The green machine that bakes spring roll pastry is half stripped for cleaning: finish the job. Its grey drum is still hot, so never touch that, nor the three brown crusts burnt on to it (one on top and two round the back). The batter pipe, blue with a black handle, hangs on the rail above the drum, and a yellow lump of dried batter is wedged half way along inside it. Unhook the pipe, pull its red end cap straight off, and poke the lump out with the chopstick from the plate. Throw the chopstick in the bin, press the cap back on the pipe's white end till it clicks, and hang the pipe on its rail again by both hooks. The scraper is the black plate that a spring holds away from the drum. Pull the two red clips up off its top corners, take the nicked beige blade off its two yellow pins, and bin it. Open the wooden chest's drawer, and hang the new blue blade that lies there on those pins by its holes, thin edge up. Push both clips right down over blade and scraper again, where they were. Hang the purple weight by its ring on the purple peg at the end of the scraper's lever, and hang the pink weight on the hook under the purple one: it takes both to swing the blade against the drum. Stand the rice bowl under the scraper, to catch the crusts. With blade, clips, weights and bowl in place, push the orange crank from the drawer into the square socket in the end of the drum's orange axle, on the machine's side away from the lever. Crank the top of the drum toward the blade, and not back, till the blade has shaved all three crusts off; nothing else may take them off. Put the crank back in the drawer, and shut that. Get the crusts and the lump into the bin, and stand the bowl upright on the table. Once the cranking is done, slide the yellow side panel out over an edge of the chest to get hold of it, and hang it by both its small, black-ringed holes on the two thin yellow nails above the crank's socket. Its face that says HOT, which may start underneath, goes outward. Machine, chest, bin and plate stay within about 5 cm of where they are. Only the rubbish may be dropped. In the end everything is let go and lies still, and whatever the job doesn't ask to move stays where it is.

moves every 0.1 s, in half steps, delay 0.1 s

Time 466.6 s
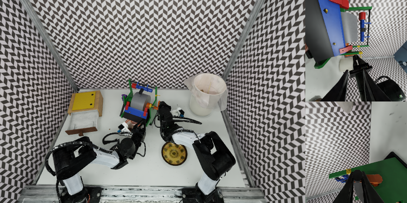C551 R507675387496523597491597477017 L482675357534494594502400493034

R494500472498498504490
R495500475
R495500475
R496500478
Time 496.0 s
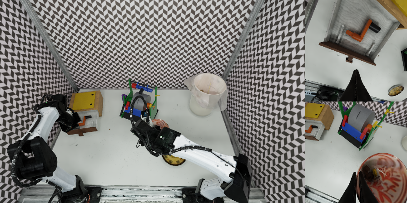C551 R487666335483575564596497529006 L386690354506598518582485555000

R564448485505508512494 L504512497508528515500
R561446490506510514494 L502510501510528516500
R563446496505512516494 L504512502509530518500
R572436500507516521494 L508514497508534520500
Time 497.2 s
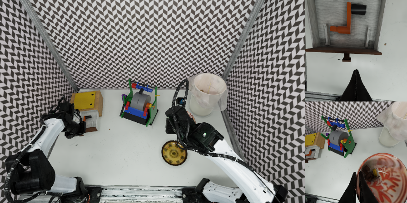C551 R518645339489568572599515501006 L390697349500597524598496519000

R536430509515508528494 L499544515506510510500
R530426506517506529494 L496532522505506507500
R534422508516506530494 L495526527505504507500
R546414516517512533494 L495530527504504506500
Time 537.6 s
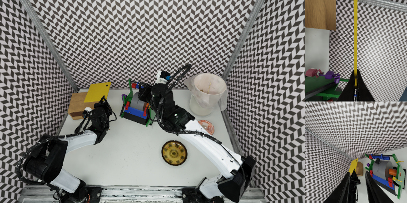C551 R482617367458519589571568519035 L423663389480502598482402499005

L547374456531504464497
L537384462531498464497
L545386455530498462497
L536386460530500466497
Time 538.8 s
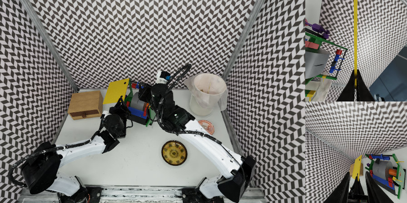C551 R482617367458519589571568519035 L454646373491492599457410489005

L538404463525504459497
L534408463525502459497
L539404462524504456497
L537408462522506460497
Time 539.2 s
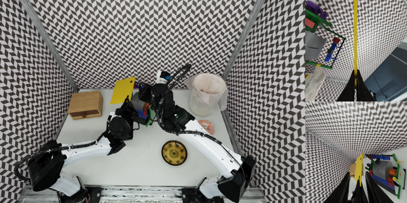C551 R482617367458519589571568519035 L463641369493488599448416486005

L525410468521504463497
L513416473520502465497
L512422477518502469497
L512428477516504472497
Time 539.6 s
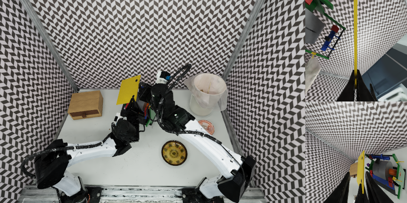C551 R482617367458519589571568519035 L470637365494484599441421484005

L508430479515504474497
L503432481516504477497
L502432483516504477497
L504434482516504477497
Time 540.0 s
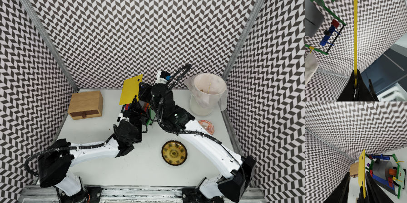C551 R482617367458519589571568519035 L473636363495482598437424483005

L507432481514504476497
L507434481513504478497
L501436485513504479497
L495440488512504481497
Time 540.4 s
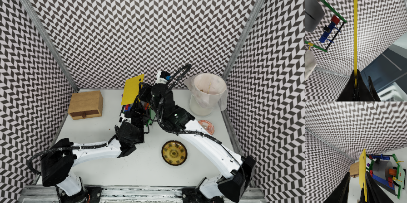C551 R482617367458519589571568519035 L475634362494481598435426482005

L492442489513504484497
L492444489513504484497
L492444489513504484497
L494448490510504485497
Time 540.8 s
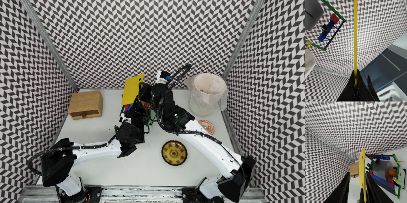C551 R482617367458519589571568519035 L475633362494480598434427481005

L496458491508504488497
L496470491506504492497
L496480494504504496497
L498486495
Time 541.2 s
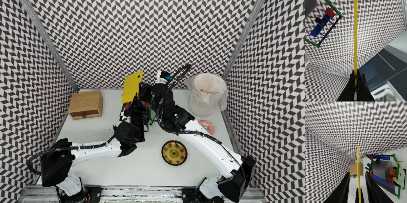C551 R482617367458519589571568519035 L475628361493477597430431479005

L501492498
L504498500
L504502500
L504504502
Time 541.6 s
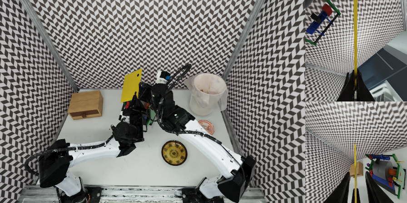C551 R482617367458519589571568519035 L474626361494476597429433479005

L504506502
L502506501
L502506501
L502506501
R489500513 L502506501
R479498525501498498500 L502504501
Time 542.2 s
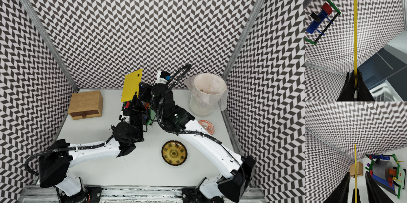C551 R482617367458519589571568519035 L475626361494476597429433479005

R480498521 L500504500
R487500513
R496498504
R497492505
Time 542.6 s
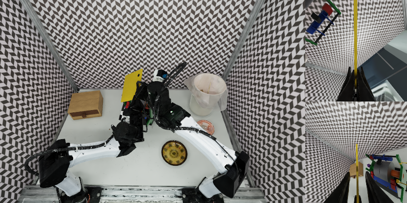C551 R480618370459520589571568518035 L475627361494476597429432479005

R495494511
R490496520
R489500526
R487500525
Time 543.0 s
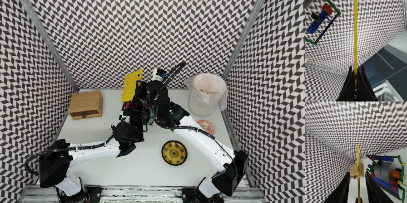C551 R478618371458519589571568519035 L475627361494476597429432479005

R492498516
R496494516
R498490517
R496490521
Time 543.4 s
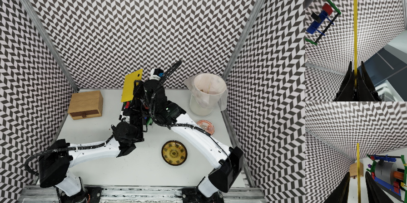C551 R476619373458521588572567518035 L475627361495476597429432479005

R496494522
R495496520
R497494514
R500490509
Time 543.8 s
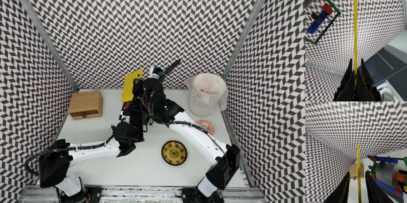C551 R475620376458520588571568518035 L475627361495476597429432479005

R502488505
R504488506
R504490506
R504490506
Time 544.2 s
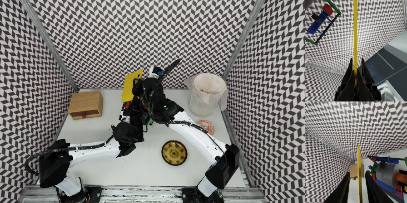C551 R475620376458520588571568519035 L475627361495476597430432479005

R502492505
R499494502
hold
hold
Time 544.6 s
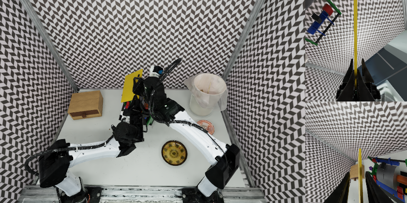C551 R475618377457519589571568520035 L475627361495476597430432479005

hold
R500502500500500500465
R500502500500500500465
R500502500500500500485
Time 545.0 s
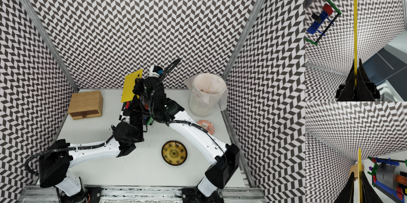C551 R476619377458519589571567520010 L474627361494476597429433479005

L504504502
L504504502
L504504502
L504504502
L504504502
L504504502
L504504502
L504504502499500502537
L504504502499500502537
R500496500 L502504501499498502525
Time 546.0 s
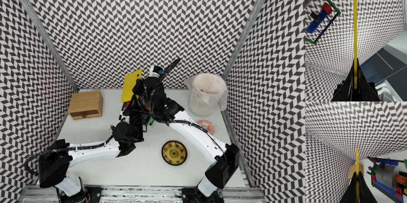C551 R476620377458520588572567519004 L475626361495475597429433479028

R503488499 L499506502
R504482497 L499506502
R504482496 L499506502
R503482495 L499506502
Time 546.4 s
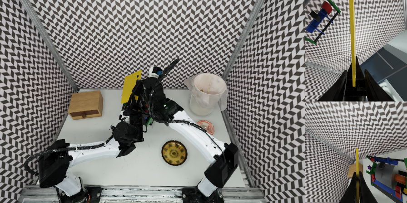C551 R475621377458521588572566519004 L475626361495475597429433479040

R504482497 L499506502
R504484497 L498506504
R504484497 L499504502
R502484496 L499504502
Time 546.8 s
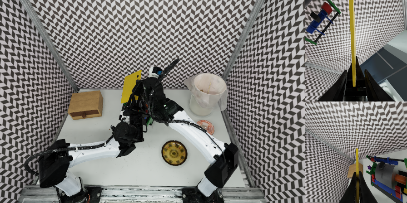C551 R475621378458521588572566519004 L475626361495476597429432479040

R504486497
R504486497
R504488497
R503488495
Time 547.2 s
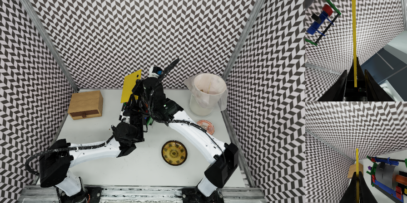C551 R475620378458520588572567519004 L474627361494476597429433479040

R504488497
R504488497
R504490497
R502490496
R502492496
R501496498
hold
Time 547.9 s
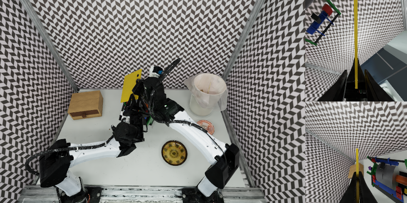C551 R476619377457519588572567520004 L474627361494476597429433479040

hold
hold
R499500502 L502508474
L504514448
L503522423
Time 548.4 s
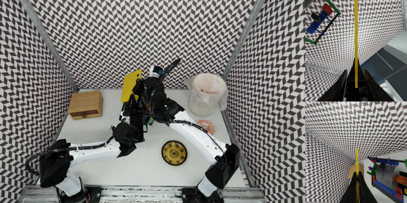C551 R476619377457519588571567520004 L475626359494476597429433479040

L496530415
R499504502 L484526438498496504500
R499504502 L478520460
R499504502 L479516483498496504500
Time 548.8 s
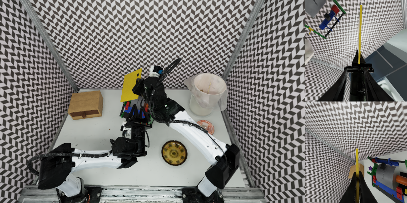C551 R476618377457519589571567520004 L478630347497475597429433481040

R499504502 L484510492
R502504501 L488508496
R502504501 L491506496
R526514484492506494496 L491506496
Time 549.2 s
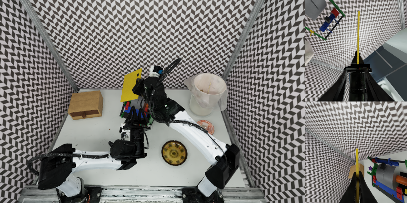C551 R476618377457519589571567520004 L476630346496476597429433480040

R549522469487510489496 L491506496
R574530454482516482496 L491504496
R564532461483514485496 L493498496
R566546462480514481496 L495494497
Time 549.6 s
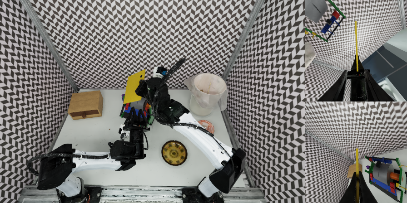C551 R481617373461521590573566516004 L476632346496476597430431480040

R568566463478516478496 L498496499
R577584458472518470496
R563576469475516474496
R565566468477516475496
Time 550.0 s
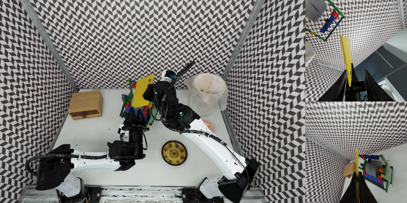C551 R491619366468528590578562509004 L475631345496476597430432480040

R572566464477516475496
R583576454472518470496
R569568465477516475496
R570572468474516471496 L498510508502504510500
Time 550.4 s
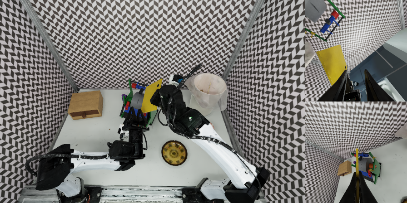C551 R500621361476535590582557500004 L475631345496476597430432480040

R573582470473518469496 L494520517503510521500
R579592468469520464496 L494526521504514527500
R572608485464522460496 L495524529507520530500
R563616505461522458496 L501524530508524533500
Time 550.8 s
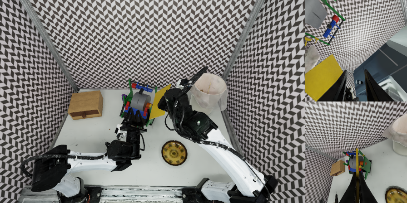C551 R509625356485543589586549491004 L473635347500476597436425482040

R546610514465518462496 L508524524507524530500
R526616533465516462496 L512522521506524528500
R511614546466514465496 L514520521506524528500
R505614556466512465496 L509524522506524528500
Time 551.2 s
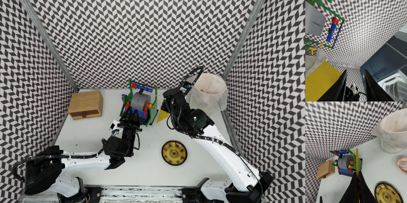C551 R514636360498554584590537479004 L471639351512475596448416484040

R509588540472510470496 L508516515505520521500
R510578538475510474496 L508516515505520521500
R510572538475510474496 L508516515504520522500
R507580553474512471496 L501522521506520528500
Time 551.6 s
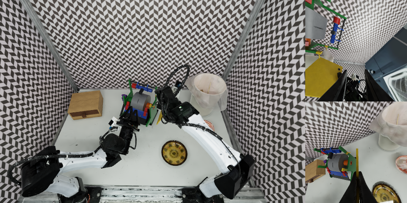C551 R512646369506562578592527472004 L471643355523476594458410487040

R511578537476510472496 L502516514504516522500
R512590533471510470496 L504518513504518522500
R514588534471510470496 L504518513505520525500
R513586545471512470496 L500522518506518528500
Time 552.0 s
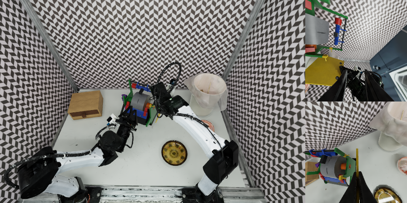C551 R510654378512567573592519467004 L470646357533478592468406489040

R518582531472510470496 L500516513504516522500
R520584519471510470496 L503520513506520528500
R523576512472510470496 L501522516507522530500
R525562508475508474496 L496522518508518529500
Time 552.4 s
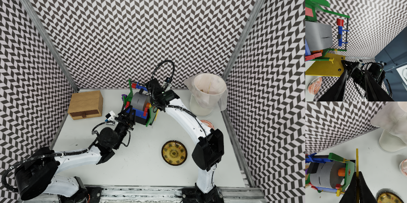C551 R508661385517570569592513464004 L468649360540481590478403489040

R524556501479508476496 L503514508505514521500
R523552494478508478496 L510506498504512511500
R516548495481508479496 L508500497504508506500
R511546496481508479496 L503496499
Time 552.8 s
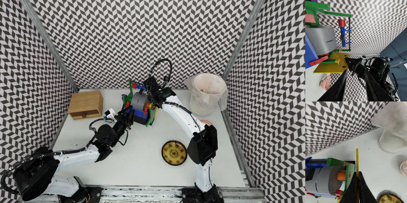C551 R507662389520571567592510462004 L468653362548485587487401490040

R512550495481508479496 L497494501
R519552489479508479496 L496494503
R518552487479506479496 L495494502
R515550487481506479496 L497494501
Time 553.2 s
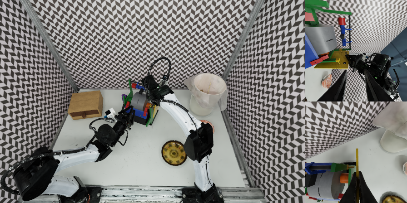C551 R506663391521572566591510460004 L469653362549485586489401489040

R512548490481506479496 L498494499
R511548492482506478496 L498494499
R513550487482504478496 L498494499
R513550482481504479496 L498494499
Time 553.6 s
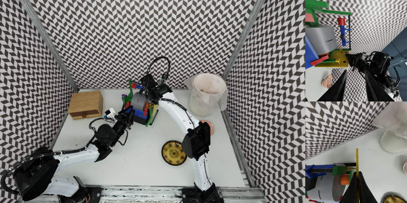C551 R505663392523572566591509459004 L469653362549485586489401489040

R512548481483504480496 L498494499
R512548481483502480496
R512548481483502480496
R512548481482502482496
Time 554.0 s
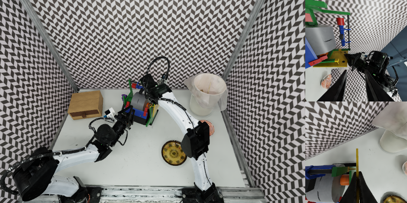C551 R505663393524572566590509458004 L468652362549484586488401488040

R513544482484502483496
R513534484487502487496
R515518487491502491496
R513508491495502493496
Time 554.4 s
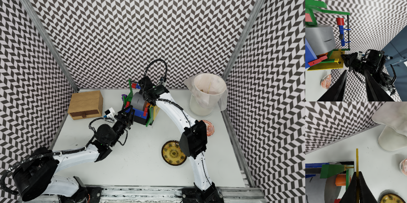C551 R505668391528574561591501458004 L468652362549484586488401488040

R510506494
R506504496
R503504499
hold
